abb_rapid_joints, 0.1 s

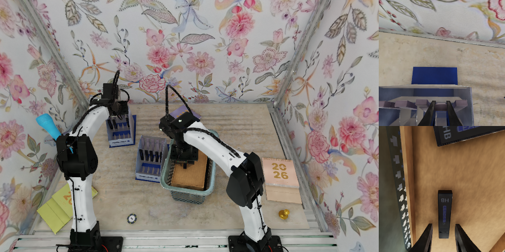R joints 45 115 114 -89 -1 47, 266 -39 164, -2 0 -100, -5 -100 0, 28. L joints -2 130 118 -38 -6 -8, 598 296 135, 64 8 -76, 14 -99 1, 13. Camera -123 -61 884, 63 0 -78, 0 -100 -1
T_ROB_R: MoveAbsJ [44.8,115.2,113.8,-89.3,-0.8,47.2], vmax, fine, tool0;
T_ROB_R: g_MoveTo 28.3;
T_ROB_L: MoveAbsJ [-2.3,130.3,117.7,-37.6,-6.3,-8.4], vmax, fine, tool0;
T_ROB_L: g_MoveTo 12.9;

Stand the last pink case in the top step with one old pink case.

T_ROB_R: MoveAbsJ [44.8,114.7,113.8,-89.2,-0.8,47.2], vmax, fine, tool0;
T_ROB_R: g_MoveTo 27.8;
T_ROB_L: MoveAbsJ [-2.3,129.1,116.1,-37.8,-6.2,-8.4], vmax, fine, tool0;
T_ROB_L: g_MoveTo 8.0;
